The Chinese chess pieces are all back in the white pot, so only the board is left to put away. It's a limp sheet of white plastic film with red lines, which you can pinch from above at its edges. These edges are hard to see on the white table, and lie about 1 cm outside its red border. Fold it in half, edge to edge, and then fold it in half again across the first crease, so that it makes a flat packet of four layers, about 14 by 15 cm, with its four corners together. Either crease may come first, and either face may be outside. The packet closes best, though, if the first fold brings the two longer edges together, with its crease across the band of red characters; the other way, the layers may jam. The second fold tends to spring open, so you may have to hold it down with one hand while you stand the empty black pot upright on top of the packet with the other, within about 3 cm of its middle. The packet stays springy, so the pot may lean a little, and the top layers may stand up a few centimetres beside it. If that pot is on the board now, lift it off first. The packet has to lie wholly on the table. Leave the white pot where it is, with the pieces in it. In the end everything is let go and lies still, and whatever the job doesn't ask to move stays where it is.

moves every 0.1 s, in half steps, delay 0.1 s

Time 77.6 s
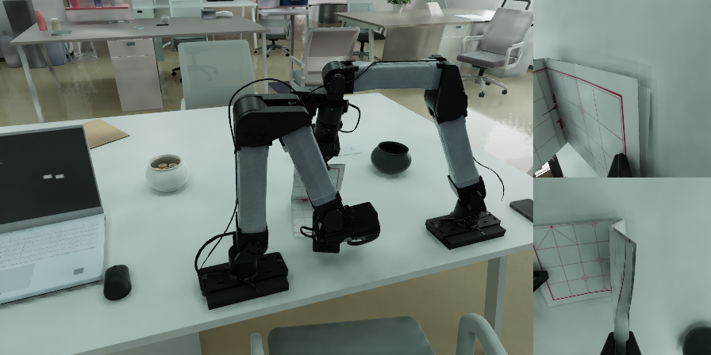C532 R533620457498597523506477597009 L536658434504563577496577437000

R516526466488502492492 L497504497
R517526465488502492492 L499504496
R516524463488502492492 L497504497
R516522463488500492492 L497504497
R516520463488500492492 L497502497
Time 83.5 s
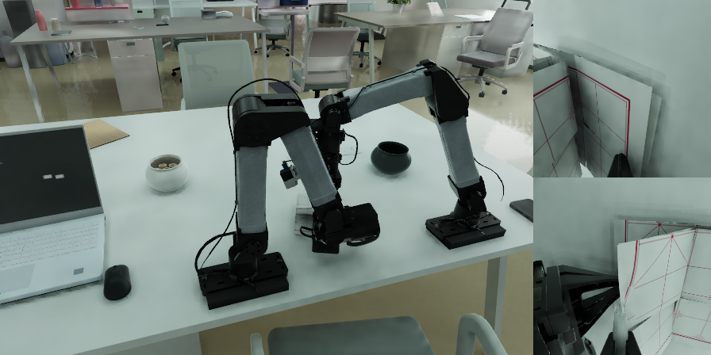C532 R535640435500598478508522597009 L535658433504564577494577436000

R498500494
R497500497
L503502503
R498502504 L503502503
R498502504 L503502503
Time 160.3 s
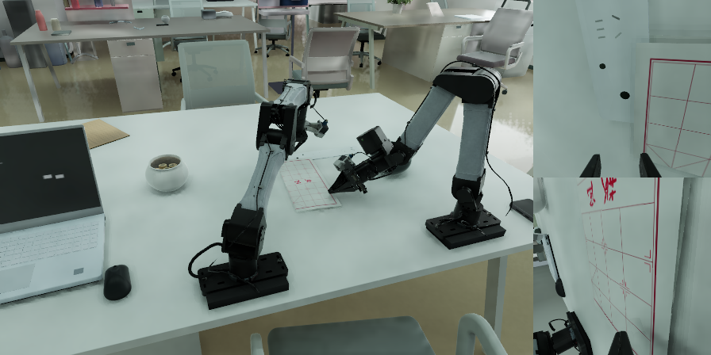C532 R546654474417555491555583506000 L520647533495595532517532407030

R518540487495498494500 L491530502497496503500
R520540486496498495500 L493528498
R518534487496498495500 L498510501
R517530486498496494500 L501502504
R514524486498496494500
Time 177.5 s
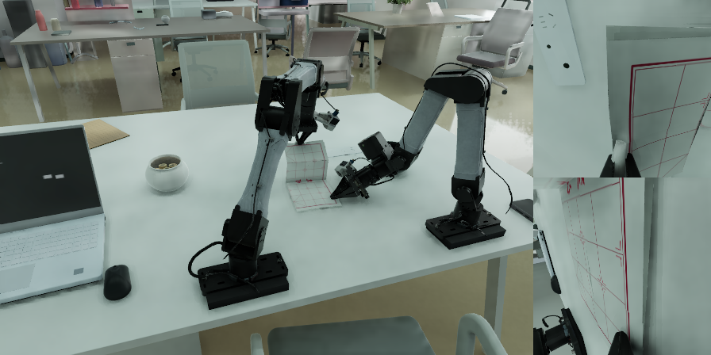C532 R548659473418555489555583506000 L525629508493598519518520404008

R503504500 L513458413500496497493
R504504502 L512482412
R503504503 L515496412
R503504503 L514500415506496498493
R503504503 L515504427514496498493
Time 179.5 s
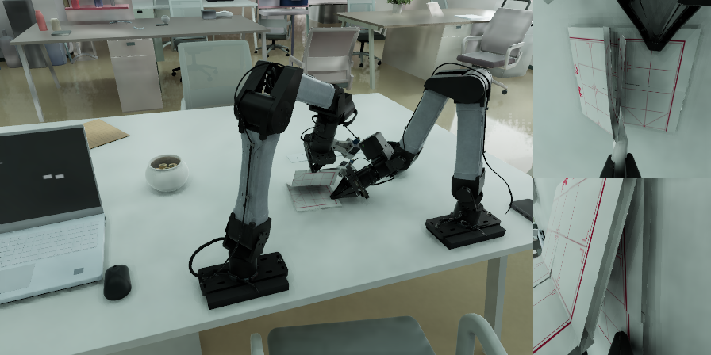C532 R548659473418555488555583506000 L532634471491595530518531407008

R503504503 L500484506510498499493
R503504503 L498484504509498498493
R503504503 L498484504509498498493
R503504503 L500488503
R503504503 L500496503
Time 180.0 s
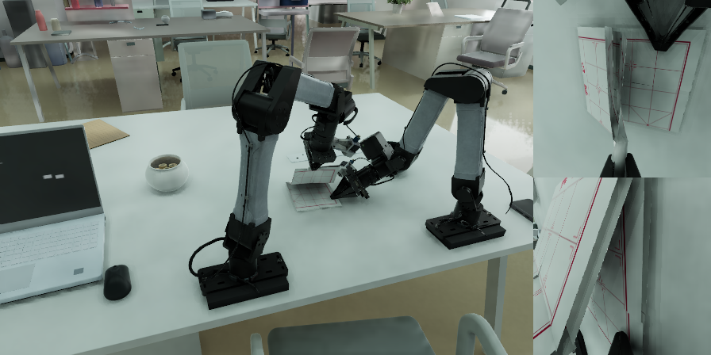C532 R548659473418555488555583506000 L532632472492594533519534408008

R503504503
R503504503 L500506500
R503504503 L502504499
R503504503
R503504503
R503504503
R503504503
R503504503
R503504503
R503504503
R503504503
R503504503
R503504503
R503504503
R503504503
R503504503
R503504503
R503504503
R503504503
R503504503
R503504503
R503504503
R503504503
R503504503
R503504503
R503504503
R503504503
R503504503
R503504503
R503504503
R503504503
R504498505
R505490503
R533478509500502497514
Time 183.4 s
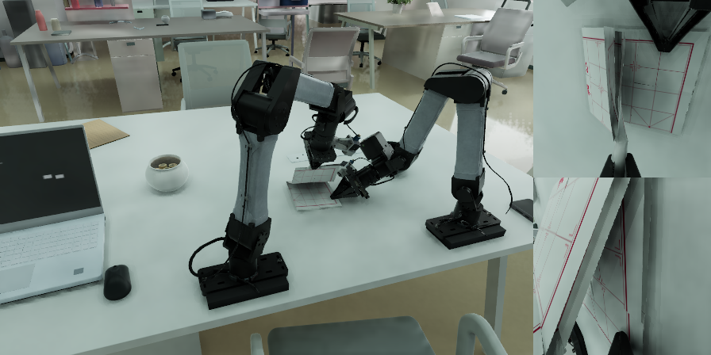C532 R548658473418555488555583506000 L532632472491594534519535408008

R557468512500502497505
R557466512
R562460511503502500500 L500506494504500502493
R550436510509496508506 L499512490508500504493
R556422513512496511507 L497518484512500505493
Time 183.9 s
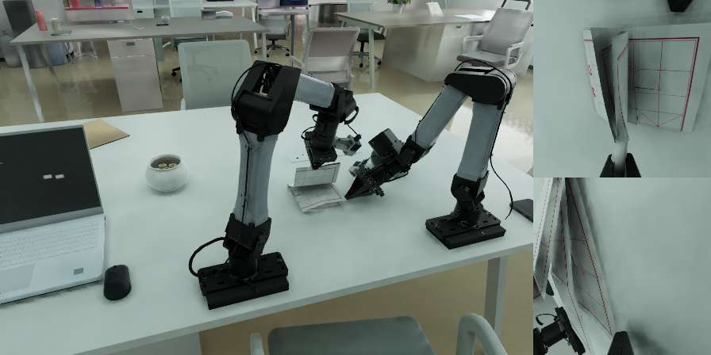C532 R561658473423563489564577499001 L533632472492594534519535408008

R530428514513494515506 L495510488513500502493
R526428515512494511509 L496500493520498502493
R530424520509496505509 L497494497527498501493
R537404534513502502505 L499498493530498501493
R534388550517504501511 L501502492533496501493
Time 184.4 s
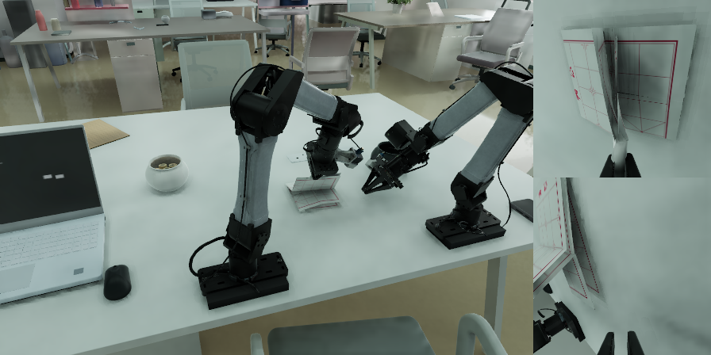C532 R573651474426567490567574495012 L533638467489592539515540410008

R536394548514504498511 L501504492534496500493
R540404545512506493506 L500504494537496500493
R527430532512502495500 L501492504530494498493
R526436543513504494509 L501492507531494497493
R529438562515506493509 L502496506534494497493
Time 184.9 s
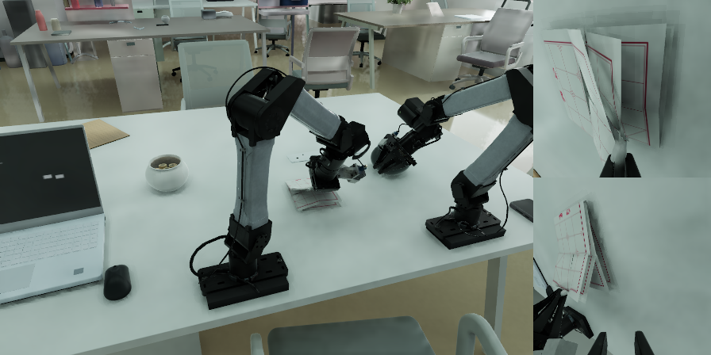C532 R582638480432573493573568491024 L533643463486586550512552415008

R534428587518508490505 L500508494537496500493
R531438602519508489506 L500510494536496499493
R527450603519508489506 L503506500534494497493
R526462606518508487500 L504506505534494497493
R514466582519504495500 L502498509527494495493
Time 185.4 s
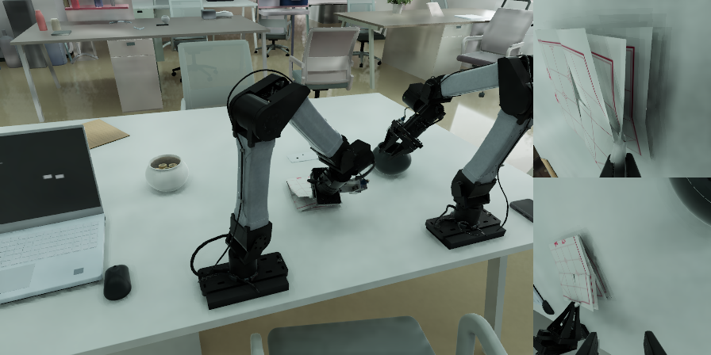C532 R589631492440580496580558484036 L534649459485577562510564424008

R515466589522506495505 L501506507524494498493
R516466596522506495505 L498512507520494499493
R519464612522508492500 L497520503520496502493
R513466599525506495500 L496516501516496500493
R510472586523506496500 L495508504516496500493
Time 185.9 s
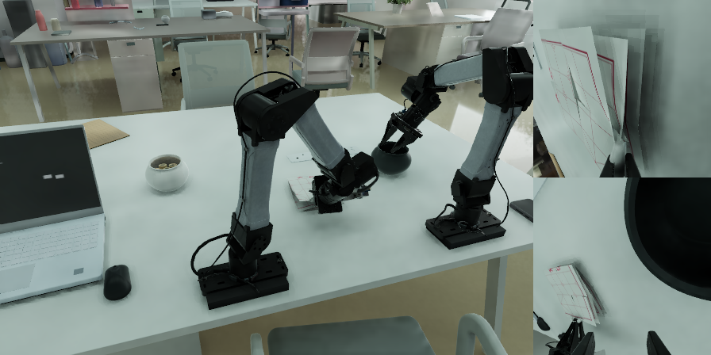C532 R594631504448585498584550480040 L535652459484570569511571430008

R509476576521506498500 L495504507514496498493
R507478580521506498500 L494504505513496500493
R506478579523504499500 L493506504510498499493
R504476573524504501500 L494504502508498501493
R503474568525504502500 L494502502508498501493
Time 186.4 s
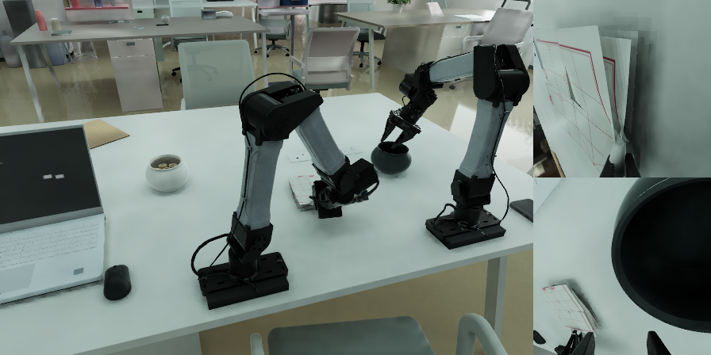C532 R597632511454589498587545478040 L535654459484568572512574433008

R500474565524504503500 L494502502507498502493
R499472567524504503500 L491502502507498502493
R500472568524504503500 L491502502507498502493
R500472565524504503500 L491502502507498502493
R498470559524502503500 L491502502507498502493
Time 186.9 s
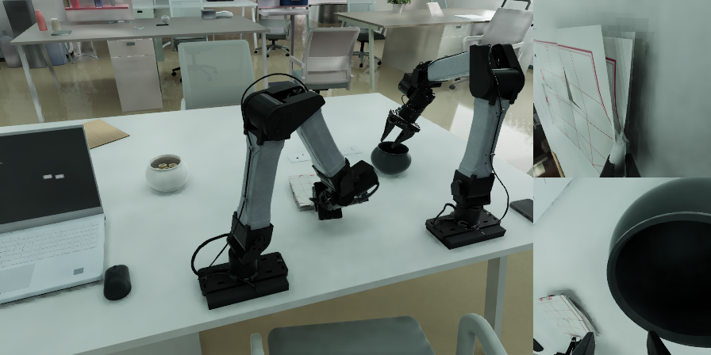C532 R598633516456590500588542477040 L535655459484567573511574434008

R495470554524502506500 L490500501507498502493
R493468550524502506500 L490498501507498502493
R493470548524502506500 L490498501505498503493
R493470548524502506500 L491498502504496502493
R493468548522502508500 L491498502
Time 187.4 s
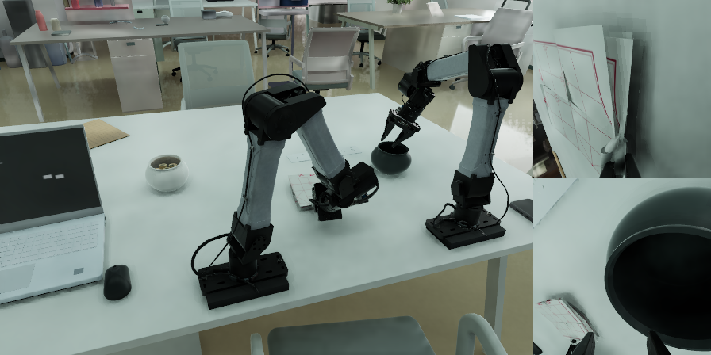C532 R599633516457590500588542477040 L535655459484566573511575435008

R494472542521502506500 L493498501
R493476535518500506500 L494500500
R494486521512500505500
R493490511507500505500
R497490505
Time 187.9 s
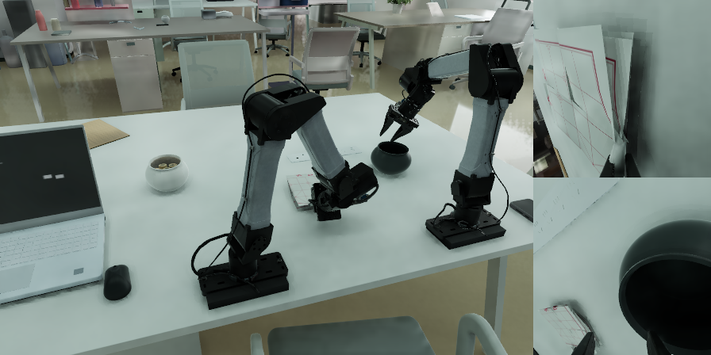C532 R598631521456589507587545479040 L534655459483565574512576436008

R496492501
R499494498
R499494498
R499494498
R500496497
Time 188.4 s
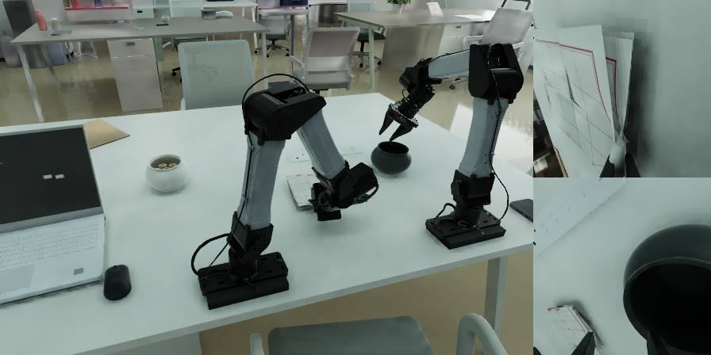C532 R598630522454589508586546480040 L534655459483565574512576436008

hold
hold
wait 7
R493528504
R487548506
R485556507
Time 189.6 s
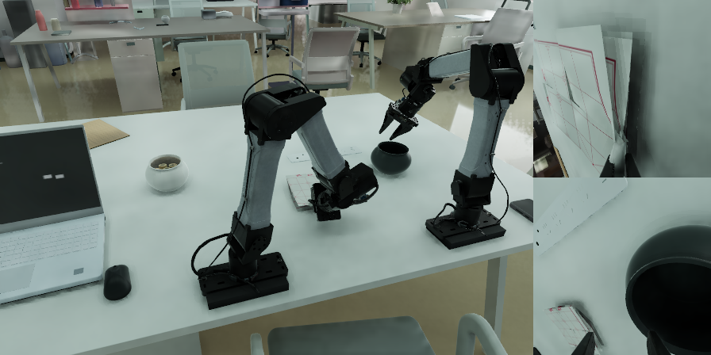C532 R598630522454588509586547480040 L534655459483565574512576436008

R482560507
R476560509
R475558508
R478554505
R484548506
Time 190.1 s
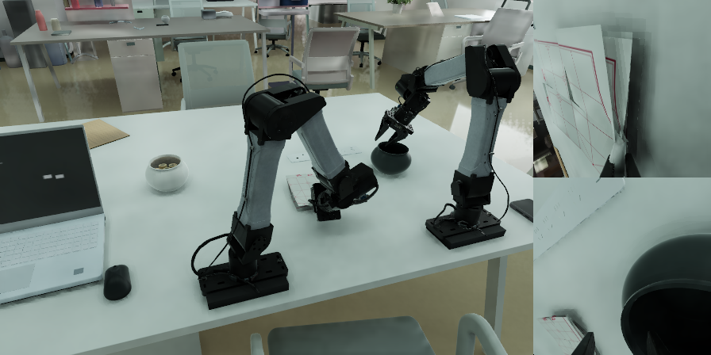C532 R595637523453588510586548480040 L534655459483565574512576436008

R487540503
R487538503
R487540500
R487544498495500497500
R487546498495500497500
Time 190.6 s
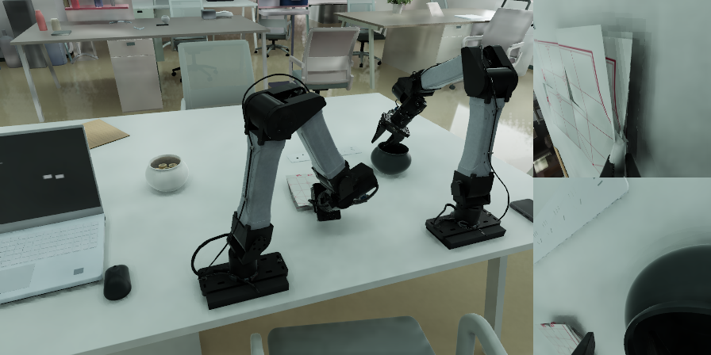C532 R594639524453588511585548481040 L534655459483565574512576436008

R490540498495500497460
R493534498496500495460
R495530497496500495481
R496528495496498495493
R496528495496498495493
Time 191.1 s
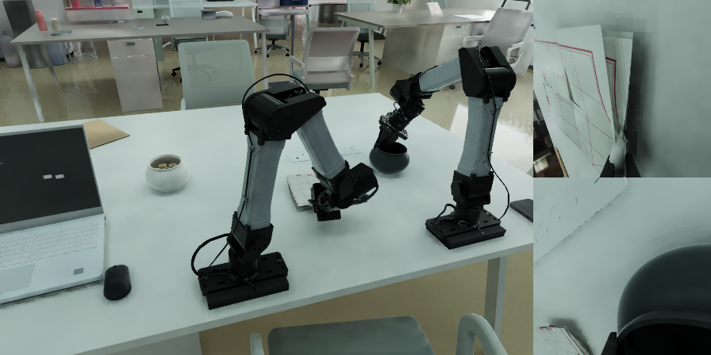C532 R593641525453588511585548480008 L534655459483565574512576436008

R496528495496498495493
R496528495
R496528495
R497528497
R497526497
R497528497
R497526497
R497526497
R497526497
R489492491
R481458487498496494493
R462430474499496493493
R449404467503496495493
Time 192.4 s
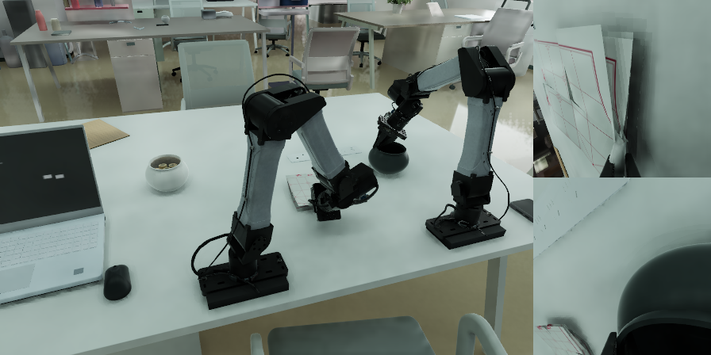C532 R590640523455589508587546481008 L534655459483565574512576436008

R440412459505496496493
R438428451504496499493
R439448452502498499493
R440462454502498499493
R437466456503500500493
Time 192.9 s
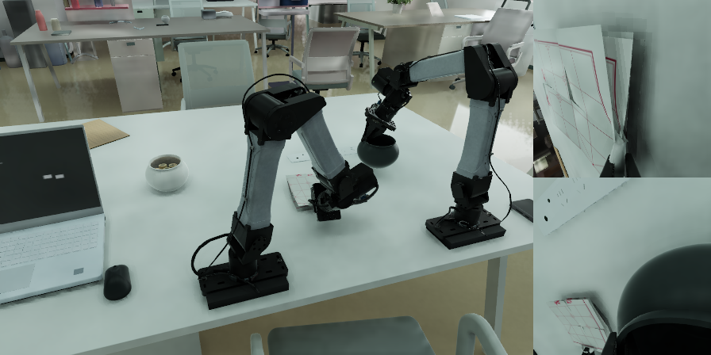C532 R576631513456590504589544488008 L534655459483565574512576436008

R437462459506500500493
R432460460507500502493
R431460464508500504493
R429460468509500505493
R426458471511500507493
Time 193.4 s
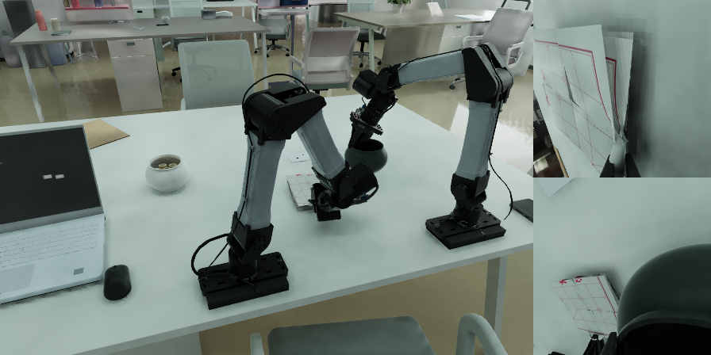C532 R563630502458591500591542492008 L534655459483565574512576436008

R423462473511500507493
R427466475508500506493
R424474475507500505493
R423484473505500503493
R430490476
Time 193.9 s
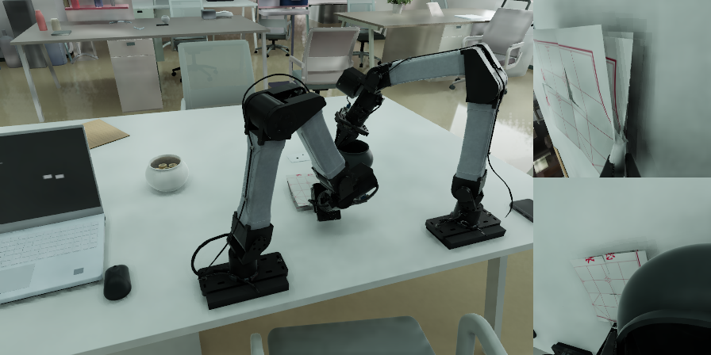C532 R549627493456590499590544498008 L534655459483565574512576436008

R427492472505500503493
R424490475505500503493
R425488479507500505493
R428492480507500505493
R439494483507502505493
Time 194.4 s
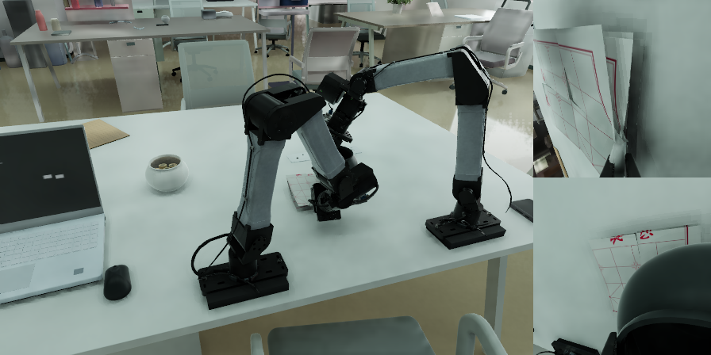C532 R536629483457590497590543503008 L534655459483565574512576436008

R446494488505502506493
R452492493505502506493
R462488501505504506493
R467488504507504505493
R468490506507504505493
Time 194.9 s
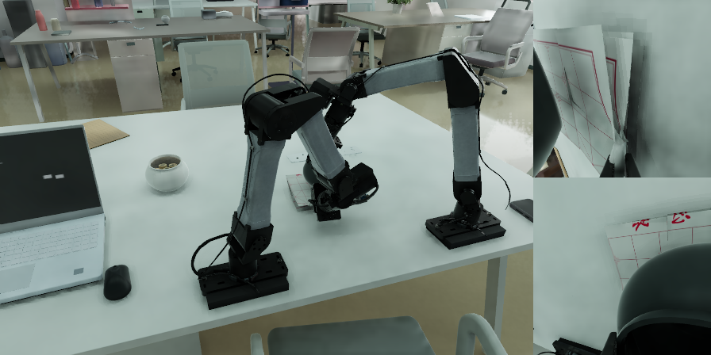C532 R529631478458590496590543504008 L534655459483565574512576436008

R470494505507504505493
R471496503505504506493
R471494503505504506493
R471494503505504506493
R473496505505504503493
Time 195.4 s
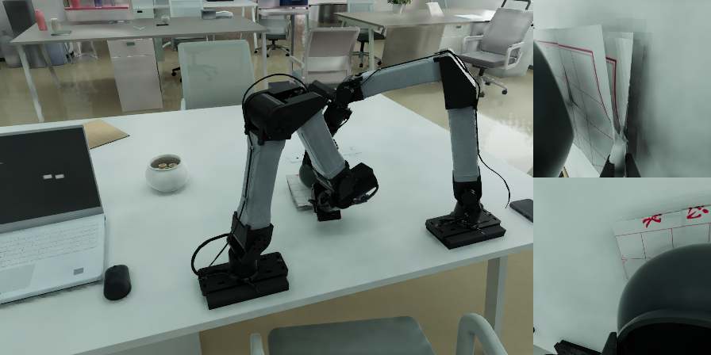C532 R526632477457590496590543504008 L534655459483565574512576436008

R478494508505504503493
R481488511507504505493
R485484513505504506493
R485484513505502506493
R486484512505502506493
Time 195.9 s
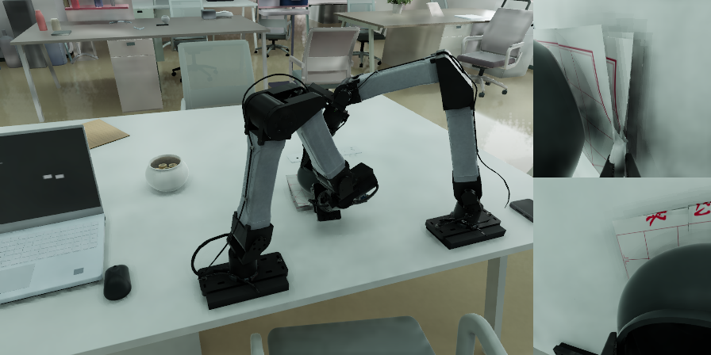C532 R525633476458591496591542504008 L534655459483565574512576436008

R486484512505502506493
R486484512505502506493
R489488509504502505493
R494494505
hold
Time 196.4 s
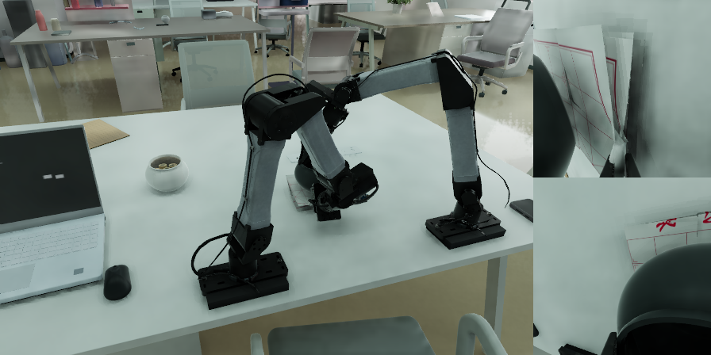C532 R523631478455589498589545504008 L534655459483565574512576436008

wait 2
R499512498
R496522498 L500502500
R497522497
R502528496
R506534495 L500502500
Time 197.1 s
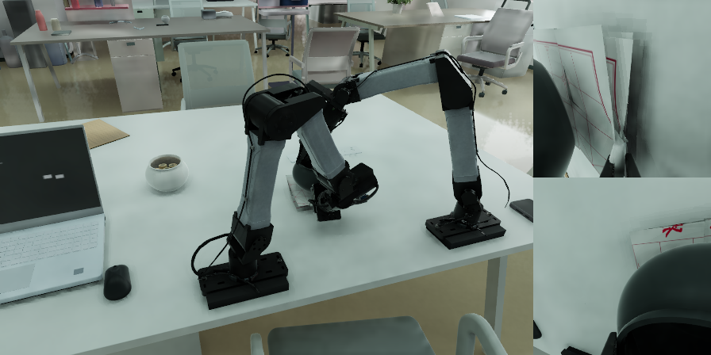C532 R521632478454589500589546504008 L534655459483565574512576436008

R508532494 L501502502
R508532494 L501504502
R508532494
R508530494
R509534492 L500502500
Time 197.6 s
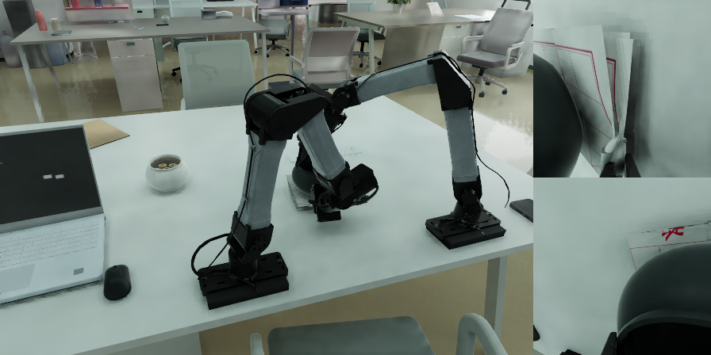C532 R521634478453588500588547504008 L534656459483565574512576436008

R509536492
R509534492
R509530492498500494493
R509526492498500494493
R511524491498500494493
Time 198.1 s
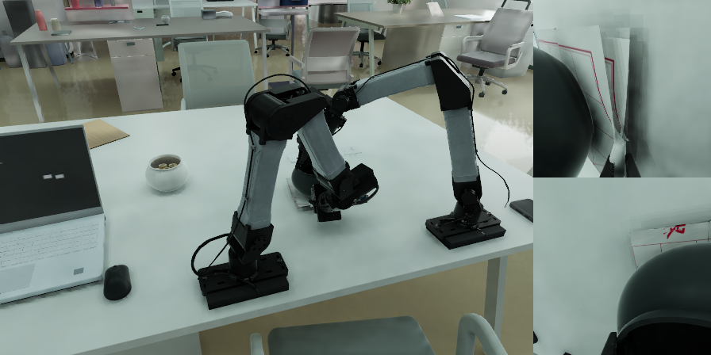C532 R521636479453588500588547503008 L534656459483565574512576436008

R511522491498498494493
R511522491498498494493
R511520491498498494493
R511518491498498494493
R509514492498498494493
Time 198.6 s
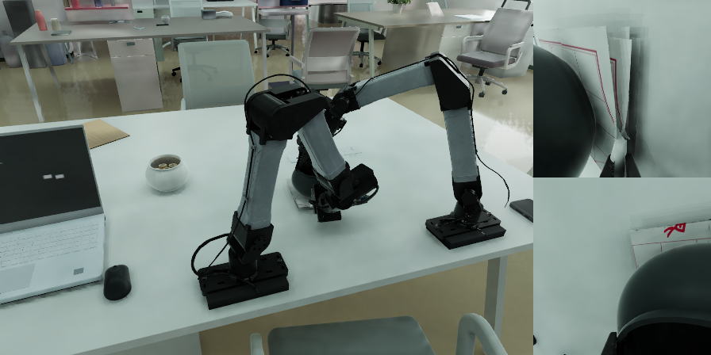C532 R521637479453588501588547503008 L535656459483565574512576436008

R509512492496498495493
R509512492496498495493
R509510492496498495493
R508510494498498494493
R509510495
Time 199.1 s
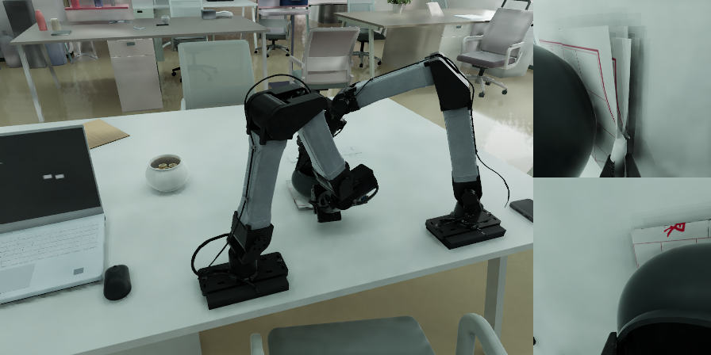C532 R521638478453588501588547504008 L534656459483565574512576436008

R509510495
R509508495
R507508496
R506506498
R506506498
R506506498
R506506498
R506506498
R506506498
R506506498
R506506498
R506506498 L497498500501500502514
R506506498 L497498500501500502509
R506506498 L500492487501500502508
R504504499 L507488474
R504504499 L506472458495502497500
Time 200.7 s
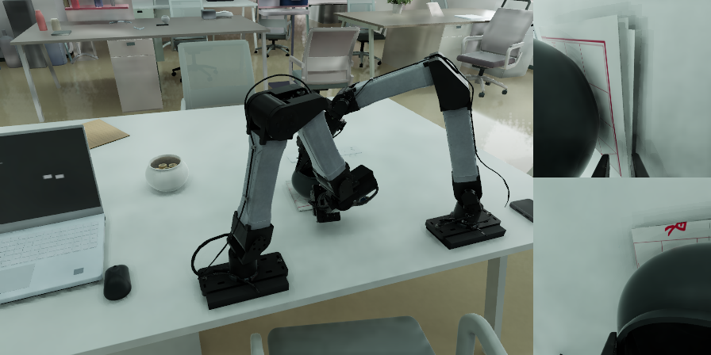C532 R521638478454589500589546505008 L534656458482564575510577437018

R504504499 L501454452492500494500
R504502499 L487434453487496490507
R504500499 L480426454481496490507
R504500499 L483448464481496493500
R506500500 L473454468476498494500
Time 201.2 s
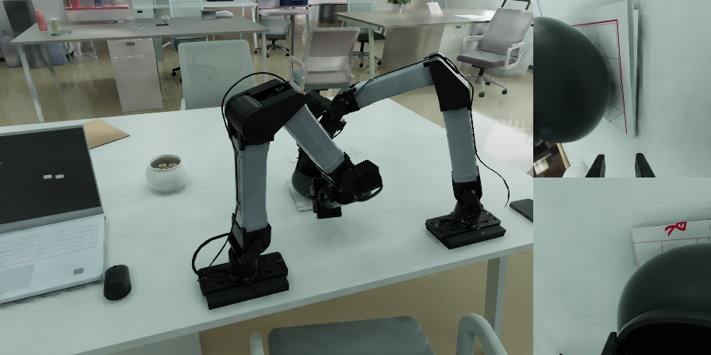C532 R521638478454589500589546506008 L532646451483566573512575435024

R506498500 L466462471472500495500
R506498500 L462458474472500492500
R504498502 L477466482478502492500
R504498502 L484474484479504494505
R504496502 L487482485479504497505
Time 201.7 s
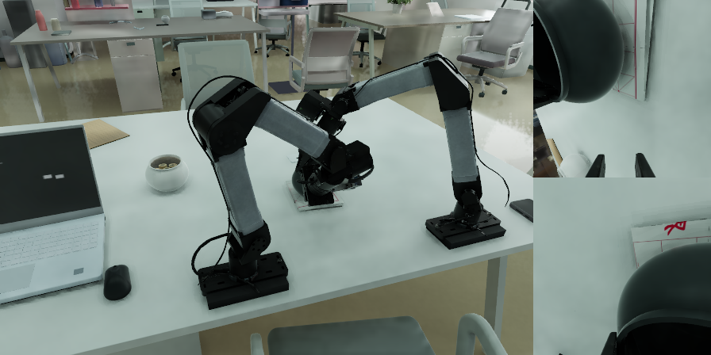C532 R521638478455589500589545505008 L525637447484573566514568428025

R501496502 L487478488482502494500
R501496502 L492474491485502492500
R500494503 L495476491487504490500
R498494504 L498480491485504492500
R497494503 L499480493488504492500
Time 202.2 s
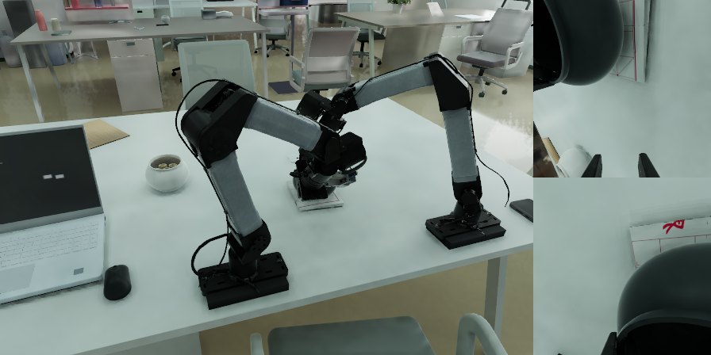C532 R522638478456590499589544505008 L521634445483577562514564424029

R497494503 L502480493488504492500
R494494502 L500480494489502491500
R495494504 L505484496489502491500
R494494502 L510486497492502491500
R494494502 L513490497492504491500
